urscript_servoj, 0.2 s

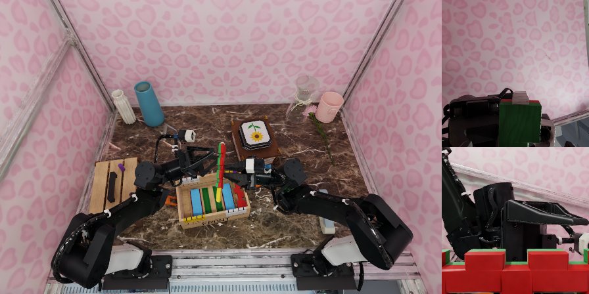R joints 39 81 34 65 -48 -2, 205 20 304, 3 97 22, 97 -9 24, 18. L joints -24 74 30 70 51 -102, 244 50 326, 20 -94 27, -20 23 95, 63. Camera -136 20 940, 55 1 -83, -1 -100 -2
servoj([0.6781, 1.4166, 0.5934, 1.1396, -0.8373, -0.0275]) # right
rq_move(204) # right
servoj([-0.4194, 1.2991, 0.5283, 1.2232, 0.8964, -1.7844]) # left
rq_move(80) # left

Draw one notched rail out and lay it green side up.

rq_move(255) # right
servoj([-0.4468, 1.3237, 0.5800, 1.1788, 0.8688, -1.7481]) # left
rq_move(77) # left
